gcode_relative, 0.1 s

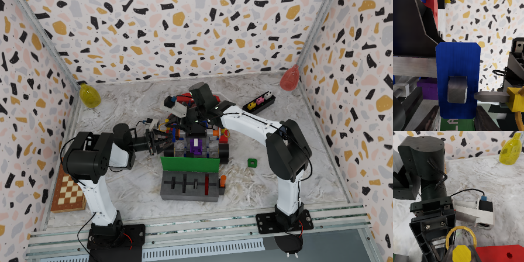R 351 93 184, 11 87 -48, 99 -14 -2, 14. L 321 93 114, 10 -99 -3, 5 -3 100, 36. Camera -157 17 910, 54 -3 -84, -8 -100 -2

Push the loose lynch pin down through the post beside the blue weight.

T1 G91 G1 X0.0 Y0.0 Z0.0 A0.0 B0.0 C0.0 S0.0
T2 G91 G1 X0.0 Y0.0 Z0.0 A0.0 B0.0 C0.0 S24.8
